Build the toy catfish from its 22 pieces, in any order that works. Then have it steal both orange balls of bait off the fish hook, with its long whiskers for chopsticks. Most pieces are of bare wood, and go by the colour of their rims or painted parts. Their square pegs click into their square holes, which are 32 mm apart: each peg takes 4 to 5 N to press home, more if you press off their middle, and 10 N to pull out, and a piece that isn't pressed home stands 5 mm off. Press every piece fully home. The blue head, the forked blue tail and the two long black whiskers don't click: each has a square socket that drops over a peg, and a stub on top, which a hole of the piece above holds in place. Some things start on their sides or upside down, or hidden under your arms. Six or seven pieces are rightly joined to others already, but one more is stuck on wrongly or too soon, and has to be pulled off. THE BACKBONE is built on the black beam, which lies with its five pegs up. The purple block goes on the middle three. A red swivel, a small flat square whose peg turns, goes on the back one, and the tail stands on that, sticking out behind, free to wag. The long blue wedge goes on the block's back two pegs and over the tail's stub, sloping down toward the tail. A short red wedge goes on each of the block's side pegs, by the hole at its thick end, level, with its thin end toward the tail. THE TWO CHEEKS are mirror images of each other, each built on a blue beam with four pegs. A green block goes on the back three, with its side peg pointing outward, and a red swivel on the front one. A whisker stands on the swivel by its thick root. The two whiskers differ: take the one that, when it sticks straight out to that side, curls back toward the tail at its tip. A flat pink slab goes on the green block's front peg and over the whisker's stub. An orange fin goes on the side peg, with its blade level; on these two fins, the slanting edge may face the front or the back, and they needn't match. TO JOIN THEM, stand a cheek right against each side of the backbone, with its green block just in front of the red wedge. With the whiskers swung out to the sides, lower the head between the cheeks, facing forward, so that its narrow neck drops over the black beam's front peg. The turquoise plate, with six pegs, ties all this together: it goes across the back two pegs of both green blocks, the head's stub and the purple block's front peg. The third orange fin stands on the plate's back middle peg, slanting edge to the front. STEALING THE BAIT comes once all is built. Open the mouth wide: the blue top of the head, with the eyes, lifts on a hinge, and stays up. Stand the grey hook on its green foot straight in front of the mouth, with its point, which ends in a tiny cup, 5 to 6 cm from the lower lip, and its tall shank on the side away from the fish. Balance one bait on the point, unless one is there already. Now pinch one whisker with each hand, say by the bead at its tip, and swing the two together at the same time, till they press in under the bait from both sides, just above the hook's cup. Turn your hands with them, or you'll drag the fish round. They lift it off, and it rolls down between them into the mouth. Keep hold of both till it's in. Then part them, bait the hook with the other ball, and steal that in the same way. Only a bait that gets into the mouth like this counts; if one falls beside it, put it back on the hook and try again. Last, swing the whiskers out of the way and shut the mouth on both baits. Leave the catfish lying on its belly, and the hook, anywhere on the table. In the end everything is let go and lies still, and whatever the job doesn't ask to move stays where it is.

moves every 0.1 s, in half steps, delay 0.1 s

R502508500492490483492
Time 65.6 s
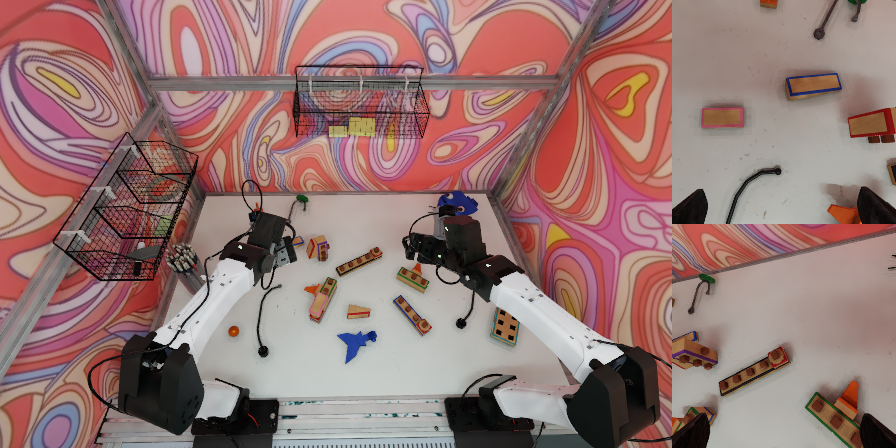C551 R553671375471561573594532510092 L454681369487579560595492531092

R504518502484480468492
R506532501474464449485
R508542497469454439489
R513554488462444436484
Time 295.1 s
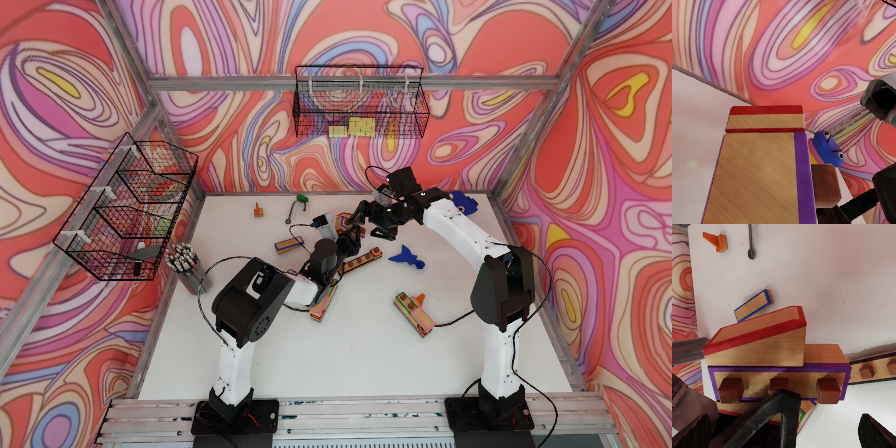C551 R515680394435573523575566503090 L513686397545509589564428474042

R484508516
R484508518502504504500
R482508518502504504500
R486508516
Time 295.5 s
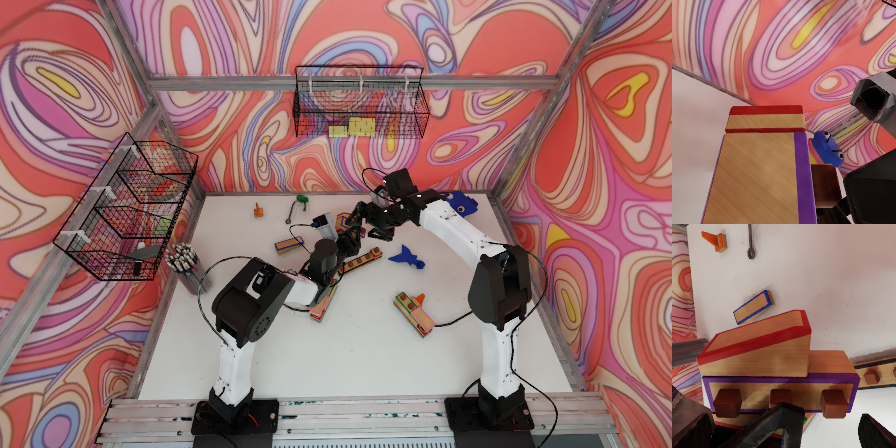C551 R513682394435573523575566503090 L513686397545508589564428474042

R492506515
R495502513
R495502513
R497504510
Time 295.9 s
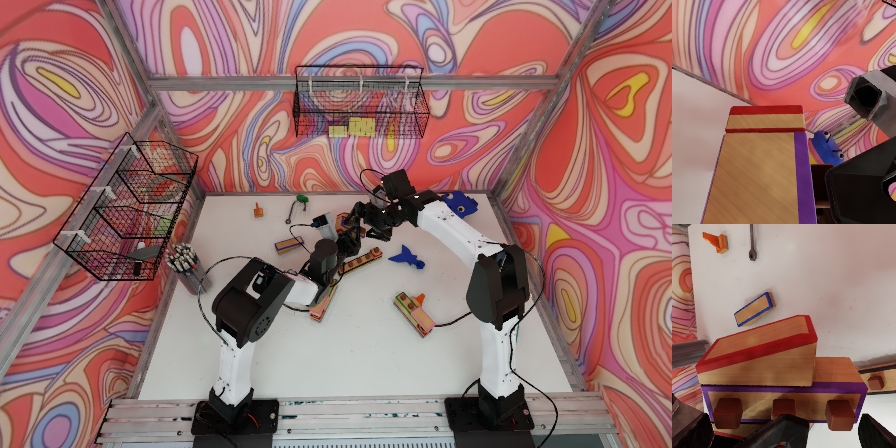C551 R513682395435572523575566504090 L513686397545508589564428474042

R497502510
R497504510
R497504510
R497502510
R497502510
R497504508
R497504508
R497504508
R497502508
R497502508
R499498510
R499494510500504500500
R499496510
R499494510
R499494510
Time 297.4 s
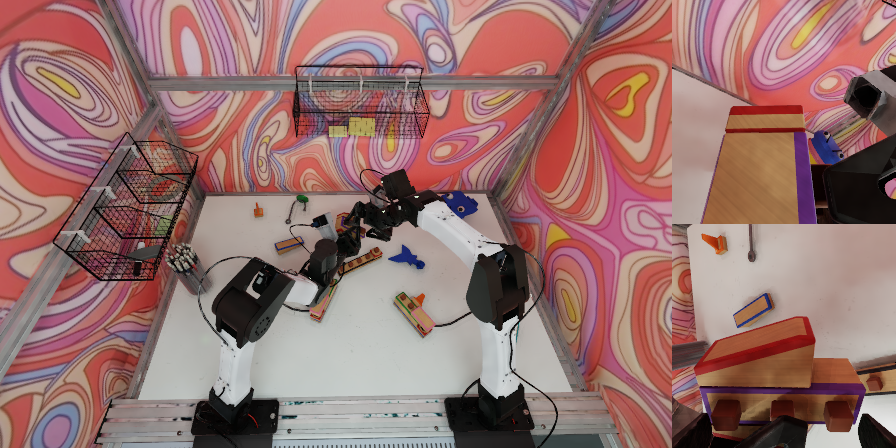C551 R513682395435573524575566503090 L513686397545508589564428474042

R497494510
R497494510
R497496510
R497496510
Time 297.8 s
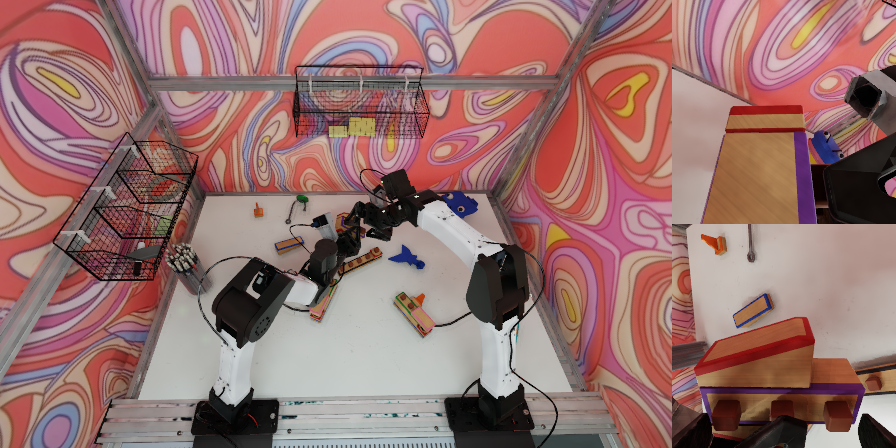C551 R513682395436573524575566503090 L513686397545509589565428474042

R497496508
R497496508
R497496510
R497494508
R497494508
R497494508
R497494512
R496492517
R496494515
R499496510
R501498506
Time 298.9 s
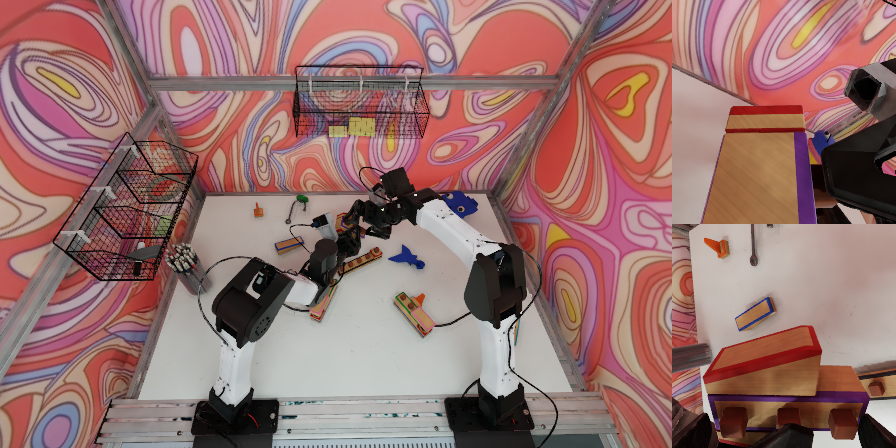C551 R512682396435572524575566504090 L513686397545509589565428474042

R501498506
R501498508
R501498508
R501498508
R501496508
R501496508
R501496508
R501498508
R501496508
R501498506
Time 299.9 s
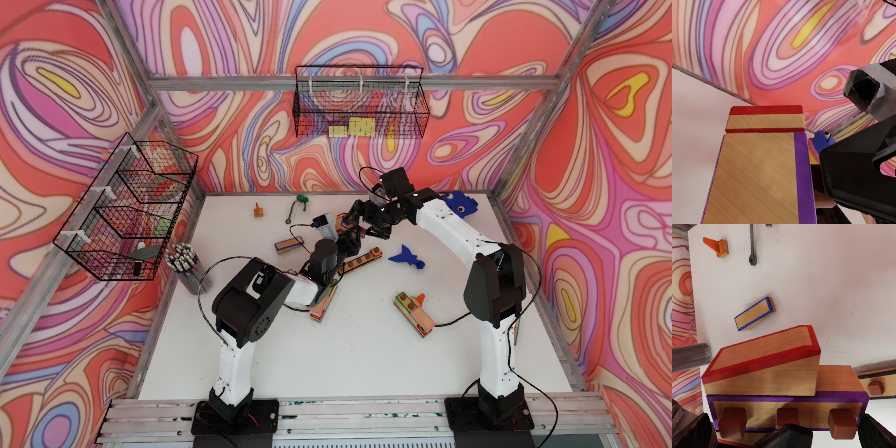C551 R512682396435572524575566503090 L513686397545509589565428474042

R501498506
R501498506
R501498506500502502460
R501498506500502502460
R498496504500502502460
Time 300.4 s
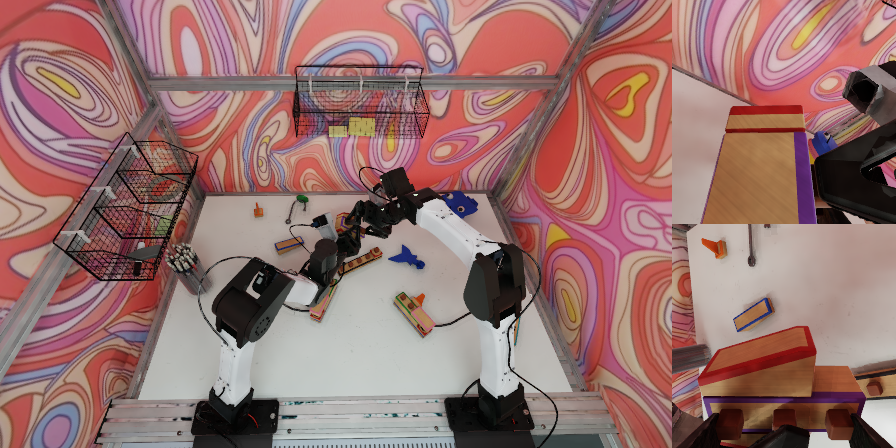C551 R512682396436573524575566503077 L513686397545508589564428474042

R498496504500502502460
R498496504500502502460
R500496504
R498496504
R498496504
R498496504
R498496504
R498496504
R500496504
R500496504
R500496504
R498496504
R498496504
R498496504
R500496504
R498496504 L500502500500500500514
R498496504 L500502500500500500514
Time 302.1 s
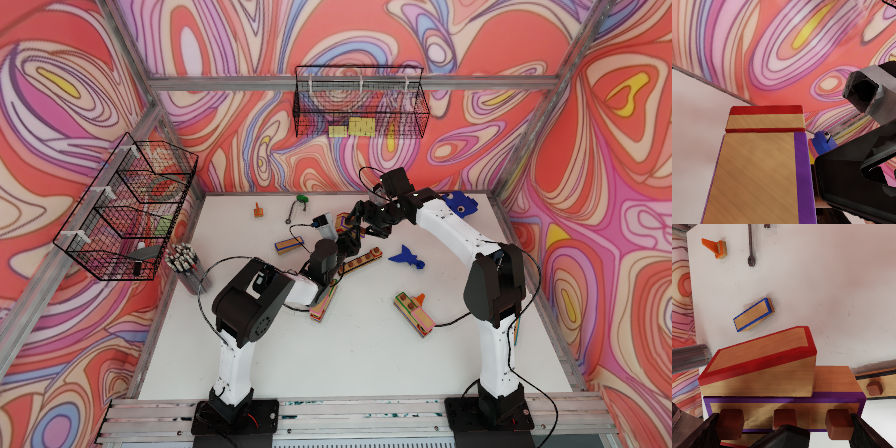C551 R512682396436573524575566503077 L513686397545508589564428474042

R498496504 L500502500500500500513
R498494504
R500492504
R498492504
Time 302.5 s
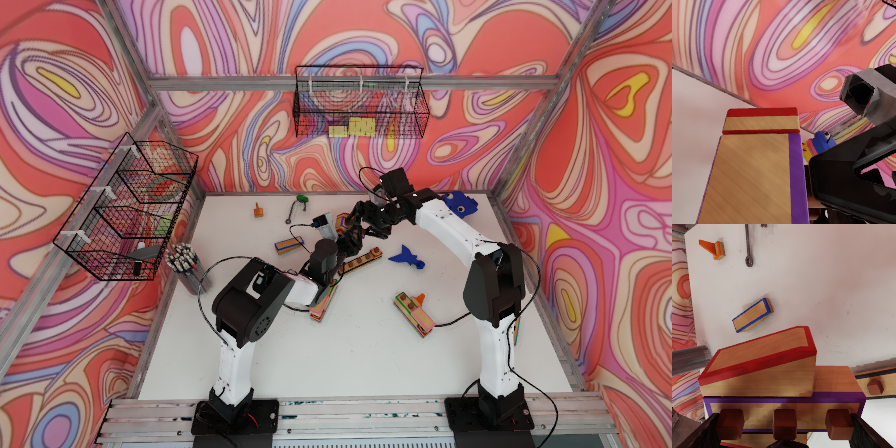C551 R512683396436573524575566501077 L513686397545508589564428474055

R500492504 L489488479502500498500
R498492504 L479472460504500498500
R498492504 L468482435490500503500
R500492504 L465482424479500507500
R517472492506500501490 L477488440455496515500
R536448482508500499490 L489512459435492526500
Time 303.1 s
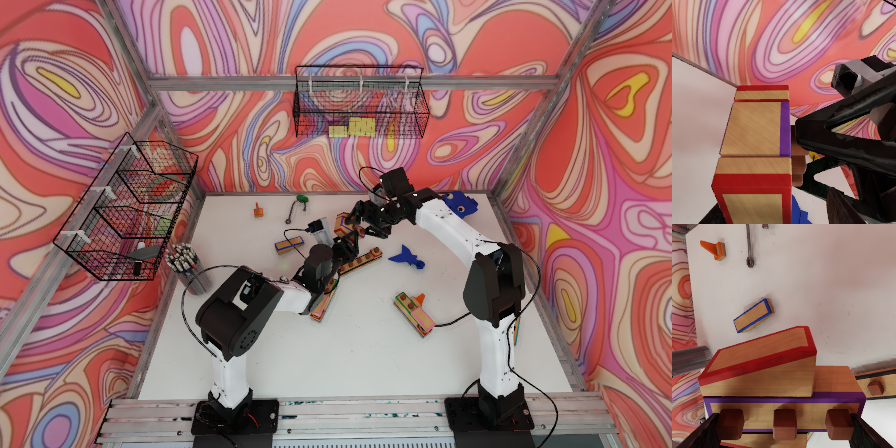C551 R512682396435572524575566501077 L508683388544517588567428480055

R576450457509504489490 L500548470416490536505
R611452435510508479490 L502574470404488543505
R643460413509512471490 L489598459397482552505
R654468401506510465490 L470616453394476561500
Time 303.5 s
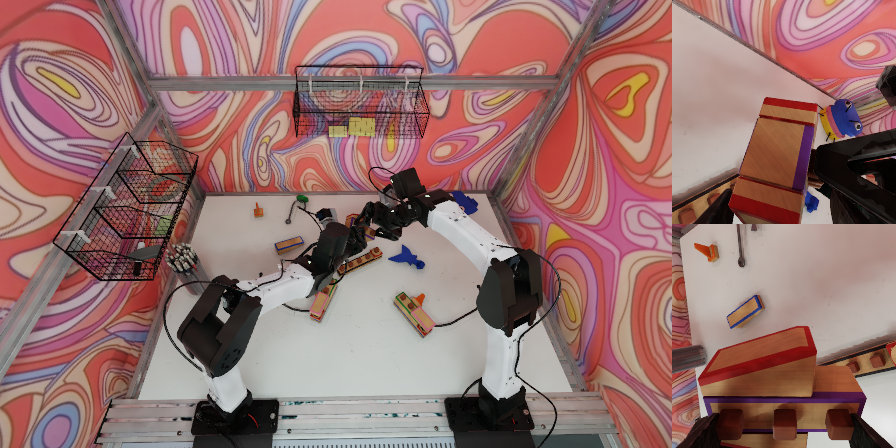C551 R525677391442576531579561498077 L517682387541551576575434503060

R654482389501508460490 L450624451395470571500
R652488371495504454490 L406646457393460587500
R646490352488498451490 L367664465399452600500
R644488336482494452490 L334678475403446614500
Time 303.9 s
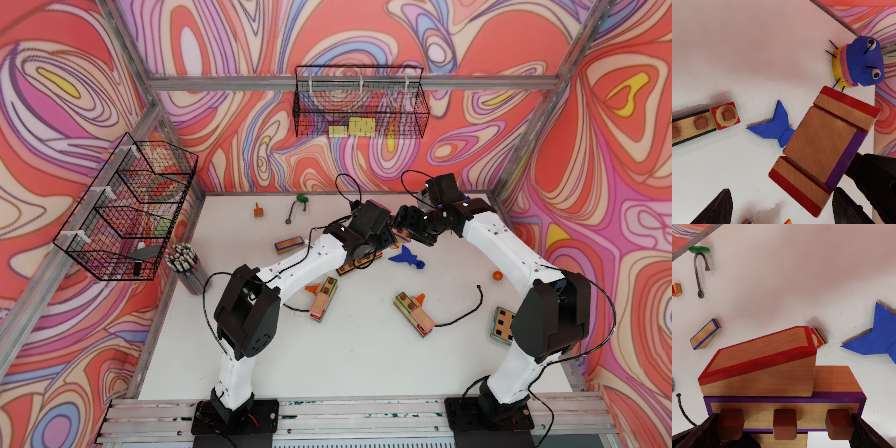C551 R549675387460581544585550485077 L537680380543575550581443515062

R625490332479486454490 L298702491421446614500
R607490332475482459490 L264724510437442614500
R568494355476476465490 L235722527453436612500
R539494373476470471490 L217706539465432611500
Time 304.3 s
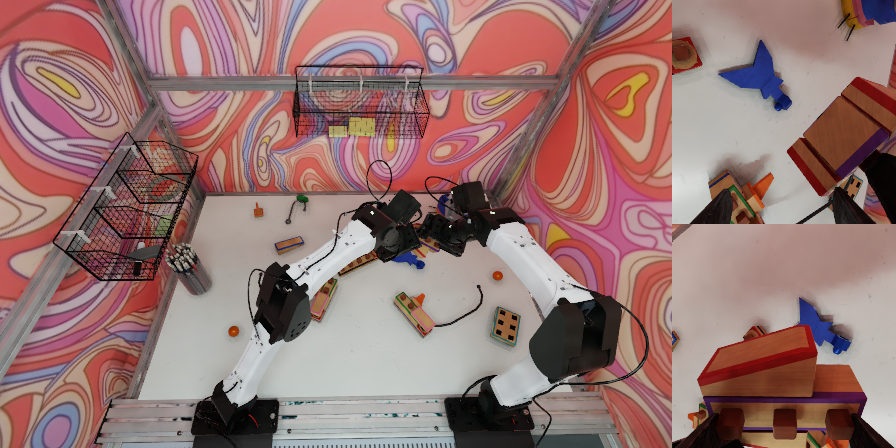C551 R564678379474587542590538477077 L547683372544585529586451515062

R529480386481474478490 L212690554473430610500
R528474392482480484490 L215682560477432609500
R526474392482482486490 L217678561478432607500
R526472392482484488490 L217676563478432607500
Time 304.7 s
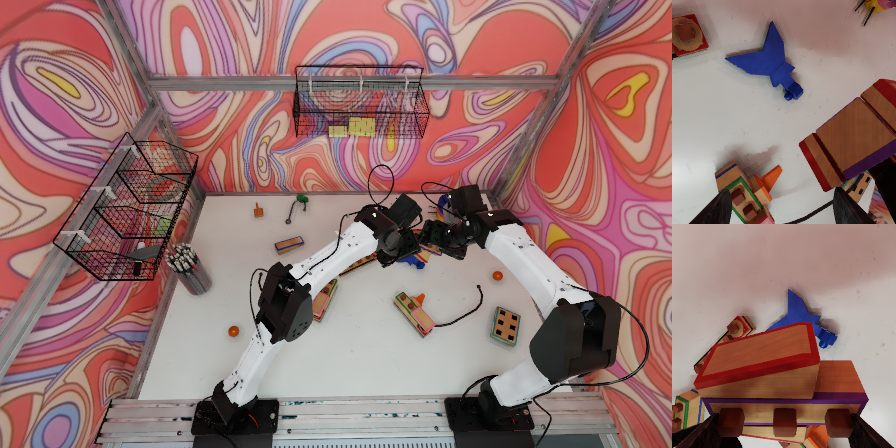C551 R564679378475588541592534482077 L547685371542587527587453517063

R526472394480484488490 L219676563480432607500
R526470394482484488490 L219674563480432607500
R526470394482486488490 L220674565480434607500
R526470394483486490490 L220672565480434607500
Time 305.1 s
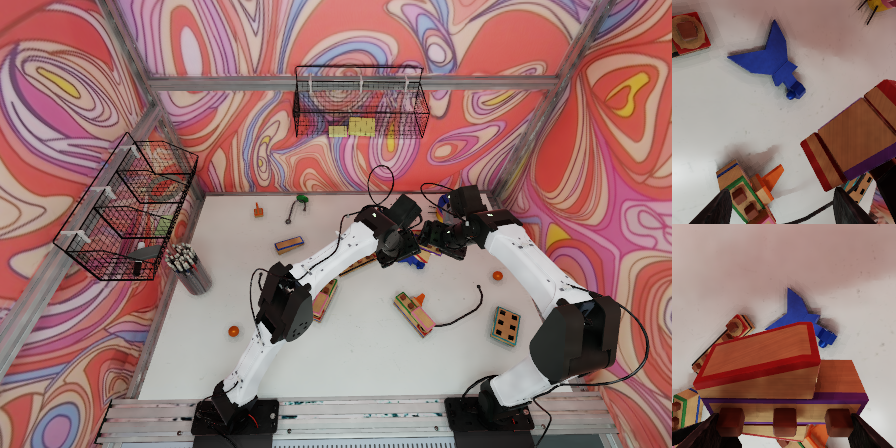C551 R563680378475588541592534482077 L546685371542587527587453517063

R526470394483486490490 L220672565480434607500
R526470394483486490490 L219674563480434607500
R526470394483486490490 L219676563480432607500
R526468396483486490490 L220674565480434607500
R526468396483486490490 L220670565480434605500
R526468396483486490490 L220670565480434605500
R526468396483486490490 L220672565480434607500
R526468396483486490490 L222670565480434605500
R500500500500500500490 L500500500500500500500
L500500500
L491506507
R503496494 L487510508
R503494494 L485510508498496504500
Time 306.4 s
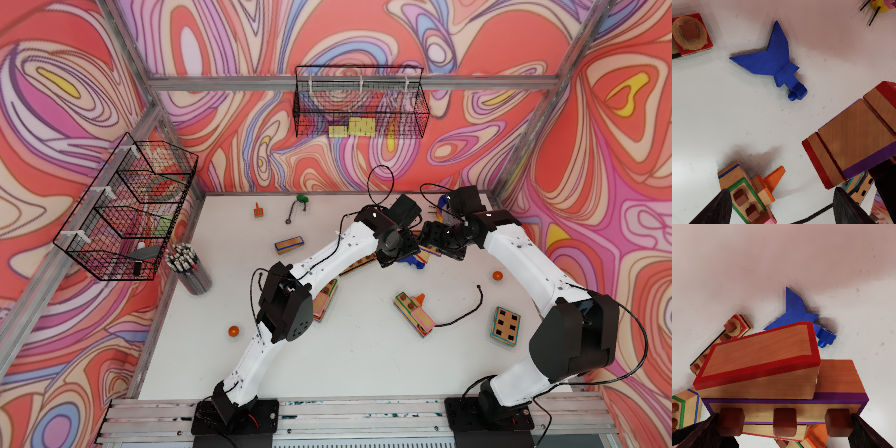C551 R564680378476588540592534482077 L546686371541587527587454517063

R503494494 L485510508498496504500
R501494494 L485510506498496504500
R501494494 L485510508498496504500
R501494494 L485510506498496504500
R503496494 L485510508498496504500
R501496494 L485510506498496504500
R501496494 L485510506498496504500
R501496492 L485510506498496504500
R501496494 L485510506498496504500
R501496494 L485510508498496504500
R501496494 L485510506498496504500
R501496494 L485510506498496504500
R501496494 L485510506498496504500
R501496494 L485510506498496504500
R501496494 L457524509496488515500
R499496494 L427536515493480527500
R497494494 L382556522489470544500
R497494494 L338574529487458560500
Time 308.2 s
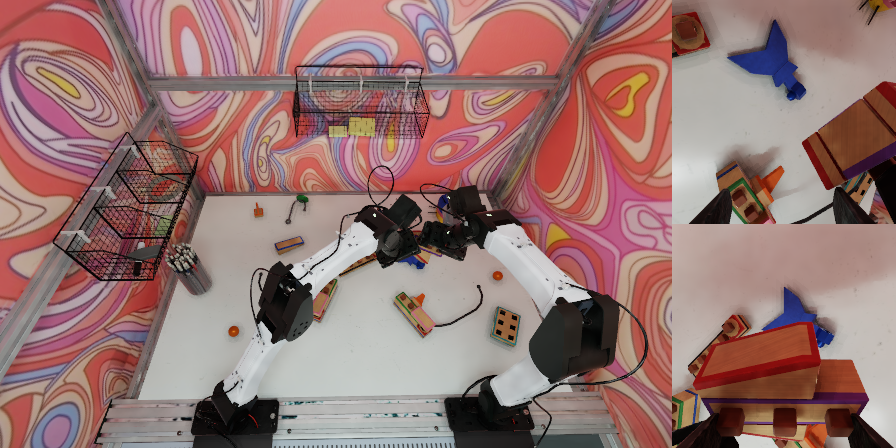C551 R564680378476588540592533481077 L546686371542587526587453517063

R497494494 L295592538485448576500
R501496494 L254612547483440595500
R507496493 L234632551482438603500
R513494490 L218652553479436611500
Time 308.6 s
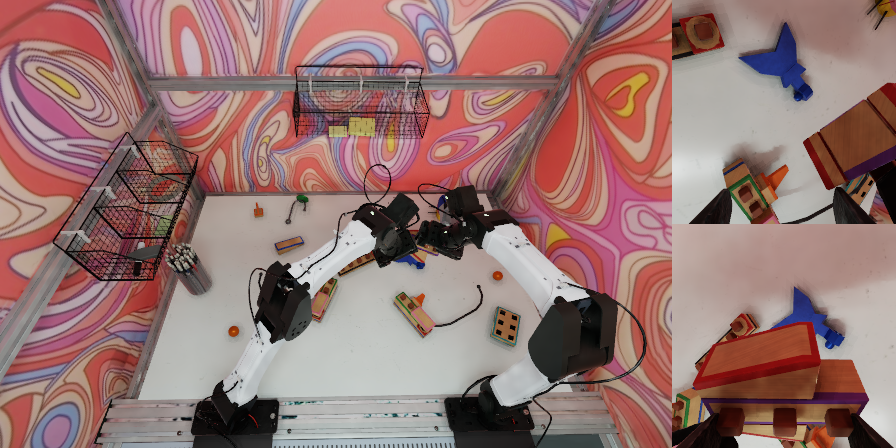C551 R560680380472587541592537485077 L543685372539588526587455522063

R520494486497504494490 L228668554480440607500
R526494483495504495490 L233682555482442607500
R528490479495506495490 L236674553482442605500
R527486477497504494490 L238668551482444605500
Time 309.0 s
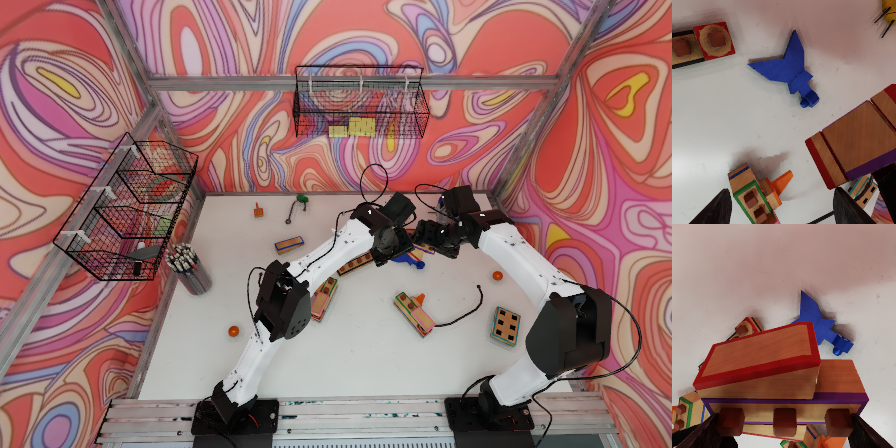C551 R560682381473587541592536485077 L542687373539588526586455523063

R527480475497504494490 L236660549482444605500
R527478475497504494490 L236658547482444605500
R527478473498504496490 L236658547482444607500
R527478473498504496490 L235658545482444607500
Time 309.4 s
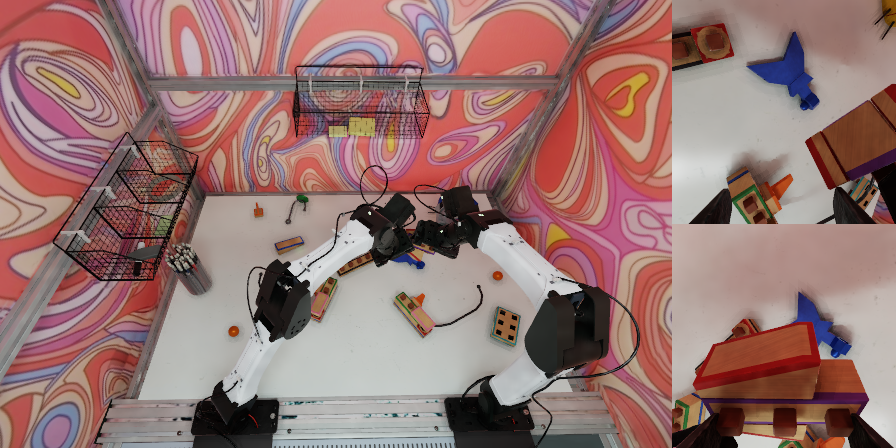C551 R560682381473587541592536485077 L543688373539588527586455523063

R525478473498504496490 L233658545480442607500
R525478473498504496490 L233658545480442607500
R525478473498504496490 L235658545480444607500
R527478473498504496490 L235658545480444607500
R525478473498504496490 L233658545480444607500
R527478473498504496490 L233658545480442607500
R525478473498504496490 L235658545480442607500
R525478473498504496490 L500500500500500500500
R527478473498504496490
R525478473498504496490 L491510505
R521478475 L481514508499494508500
R514484480 L469518514499492512500
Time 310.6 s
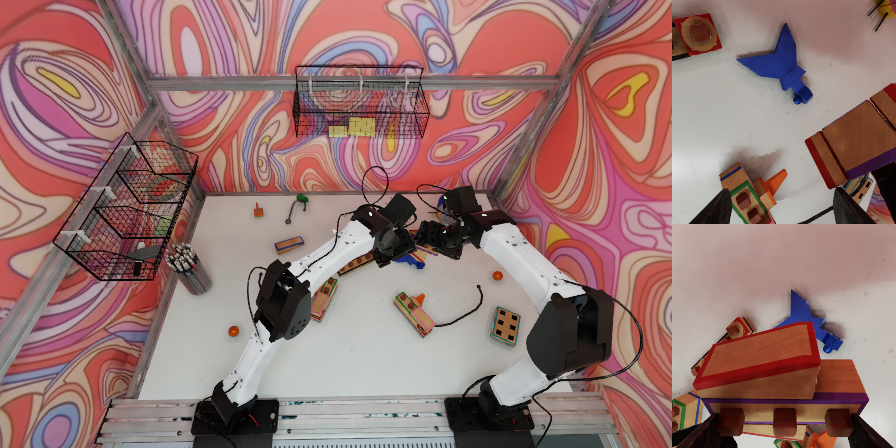C551 R563682380475588540592534482077 L545687372543587525585452521063

R508486483 L466518516500490514500
R508486483 L464518516500490514500
R508486483 L464518516500488514500
R508486483 L464518516500488514500
R508486485 L464518518502488514500
R508486485 L464518518502490514500
R504486485 L462520517502488514500
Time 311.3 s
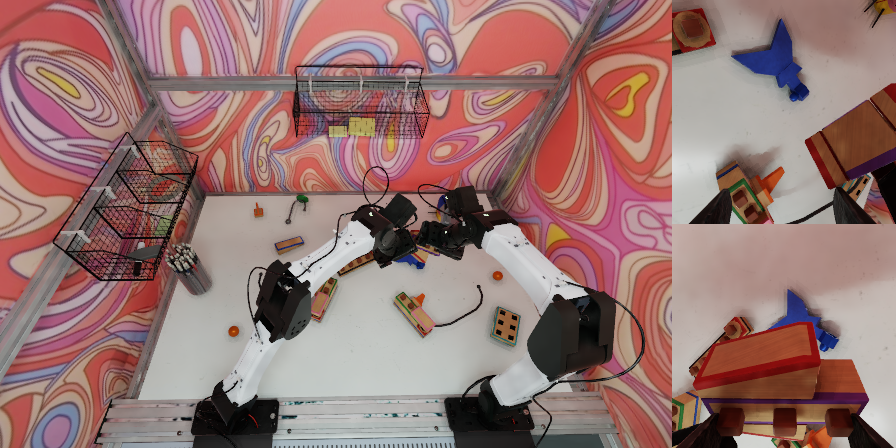C551 R563681379476588541592534482077 L546687372544586525585451520063

R503488488 L460520517500488516500
R503488488 L460522517500488516500
R501488488 L458522517500488518500
R501488488 L458522517500488516500
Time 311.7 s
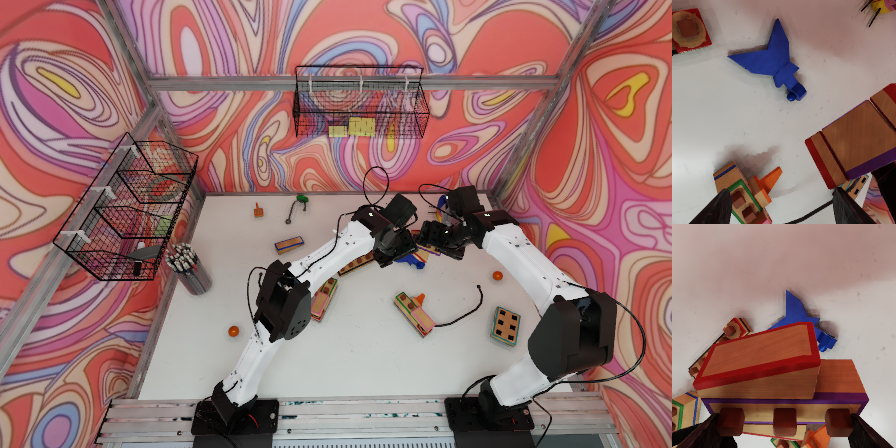C551 R563681379476588541593533482077 L546687372544586524585451520063

R501488488 L458520517500488516500
R501488488 L458520517500488518500
R501488488 L458522517500488518500
R501488490 L458522517500488518500
R499492490 L456522519500486518500
R495494495 L452526522500486518500
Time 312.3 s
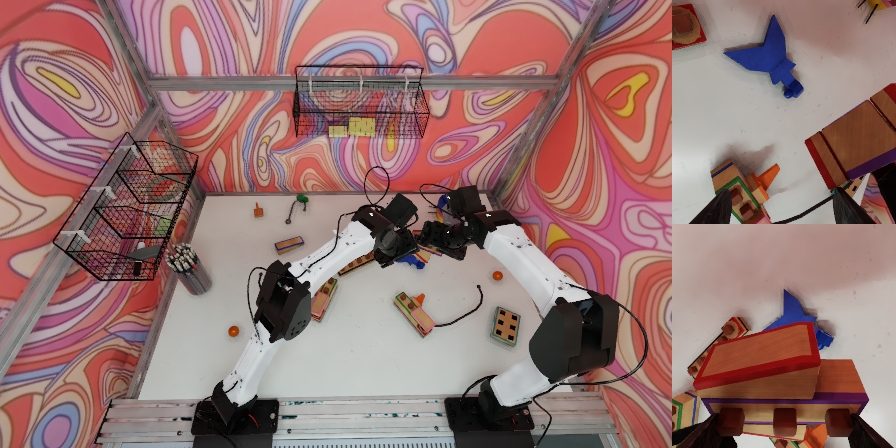C551 R564680378477588541593533481077 L547686371546586524584450519063

R495496495 L452526524500486520500
R494496497 L450528524500484520500
R494496497 L452528524500484520500
R494498497 L450528524500484520500
R494498497 L450528524500484520500
R494498497 L452528524500484520500
R494498497 L450528524500484520500
R494498497 L450528524500484520500
R494498497 L450528524500484520500
R496498496 L450528524500484520500
R496498496 L436508518502484518500
R496498496 L419486512504486516500
R496498496 L388484505503482522500
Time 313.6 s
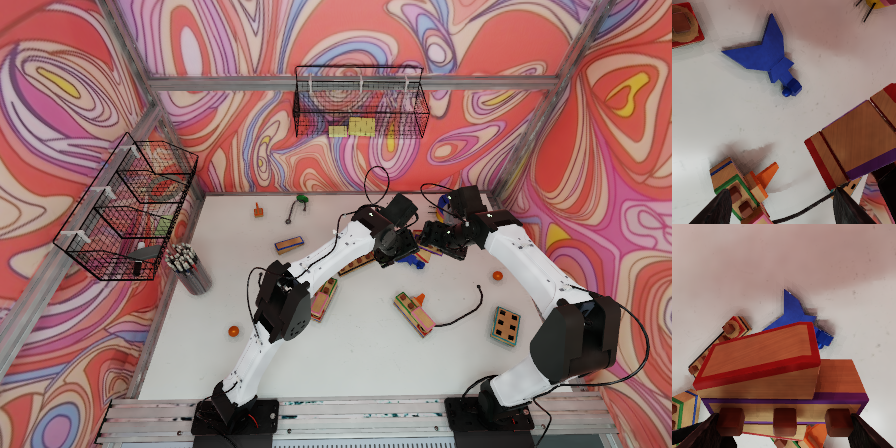C551 R563679378475588541592535483077 L546685370546585524584449519063

L364488506501478528500
R507510507 L340528529496464549500
R506512517502504496490 L347558534491460561500
R503516528504506496490 L366572524488462570500
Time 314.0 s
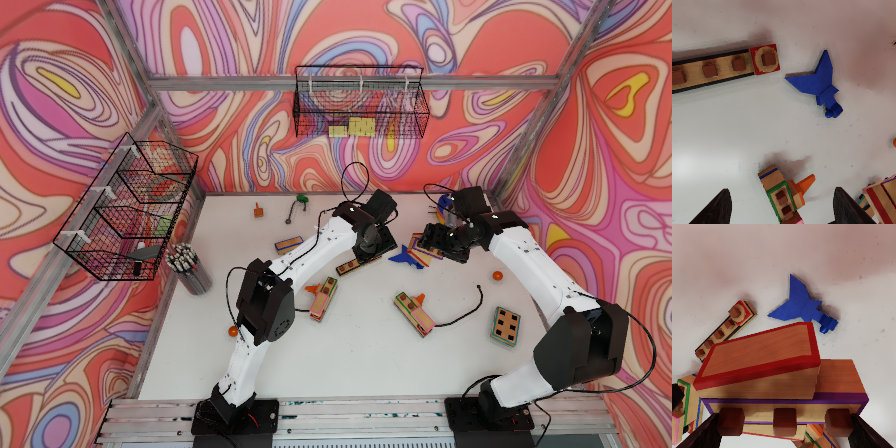C551 R563678374473589538592535484077 L524687376526592529587464533063

R503516530504506496490 L367588520485462576500
R504514534505506495490 L378590510484468572500
R504514534506506497490 L382578510487472564500
R504514536506506497490 L412560502493482545500
